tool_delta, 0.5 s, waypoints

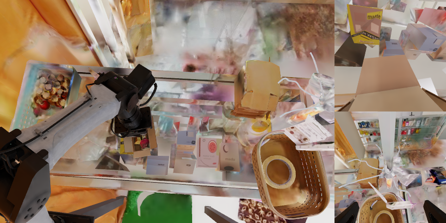R 372 423 65, 10 53 84, 99 -1 -11, 95. L -79 699 140, 17 96 -23, 98 -14 15, 16. Camera 739, 0 96 28, 100 0 0

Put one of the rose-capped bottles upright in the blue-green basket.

R500500500 L495500504499500500499
